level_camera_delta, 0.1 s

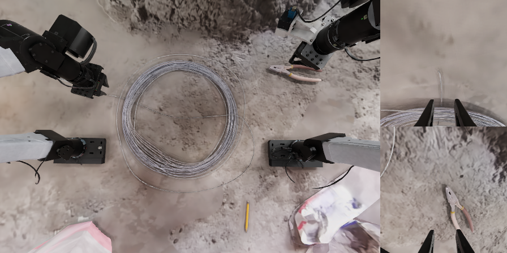R 300 407 235, -2 98 19, 56 -15 82, 29. L -316 496 172, 0 100 -2, 27 2 96, 27. Camera 559, -2 100 8, 100 2 0

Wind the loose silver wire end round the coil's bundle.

R513502500500497501501 L500499502500500500499
